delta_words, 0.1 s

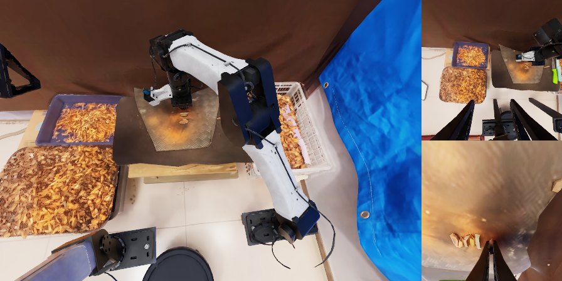R -63 520 360, 2 100 2, -14 -2 99, 8. L -292 222 181, -5 87 49, 99 -1 12, 61. Camera 549, 7 91 40, 100 -7 0

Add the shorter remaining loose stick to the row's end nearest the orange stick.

R left 7 up 15 near 1 tipleft 2 close 7 L right 0 open 1
